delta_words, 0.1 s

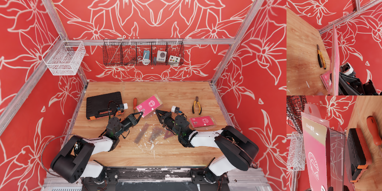R 84 711 456, -64 11 76, 6 99 -9, 11. L -21 690 430, 76 0 65, 32 -88 -37, 9. Camera 875, -1 77 64, 100 1 0

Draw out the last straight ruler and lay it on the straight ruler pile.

R right 0 tipaway 0 close 1 L right 2 near 1 close 4
